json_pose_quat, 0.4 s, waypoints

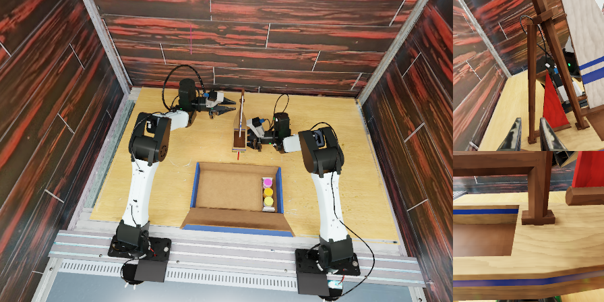R 455 -5 47, -1 99 -15, 100 1 -3, 20. L 513 32 180, 1 -100 0, -90 -1 -43, 19. Camera -159 16 883, 55 3 -84, 7 -100 1
{"right": {"position": [0.455, -0.005, 0.047], "rotation": [0.472, -0.541, -0.531, -0.451], "gripper": 0.020}, "left": {"position": [0.513, 0.032, 0.180], "rotation": [0.374, 0.383, -0.597, 0.598], "gripper": 0.019}}

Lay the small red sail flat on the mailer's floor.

{"right": {"position": [0.458, -0.006, 0.049], "rotation": [0.466, -0.538, -0.533, -0.458], "gripper": 0.006}, "left": {"position": [0.513, 0.029, 0.178], "rotation": [0.380, 0.390, -0.592, 0.594], "gripper": 0.018}}
